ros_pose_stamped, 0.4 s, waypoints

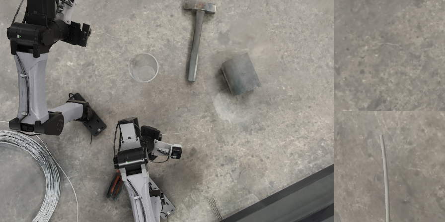R 189 -42 230, 45 -8 -89, -75 -58 -32, 2. L 218 406 312, 39 23 -89, 50 -86 0, 92. Camera 241 -27 1134, 3 4 -100, 76 -65 0
right_pose: {position: {x: 0.1893, y: -0.0416, z: 0.2304}, orientation: {x: -0.860, y: 0.452, z: -0.224, w: 0.070}}
right_gripper: {position: 0.0021}
left_pose: {position: {x: 0.2181, y: 0.4056, z: 0.3122}, orientation: {x: -0.939, y: -0.252, z: -0.225, w: 0.062}}
left_gripper: {position: 0.0920}

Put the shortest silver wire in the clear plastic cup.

right_pose: {position: {x: 0.2153, y: 0.0795, z: 0.2389}, orientation: {x: -0.851, y: 0.442, z: -0.172, w: 0.226}}
right_gripper: {position: 0.0000}
left_pose: {position: {x: 0.2179, y: 0.4054, z: 0.3120}, orientation: {x: -0.939, y: -0.252, z: -0.225, w: 0.062}}
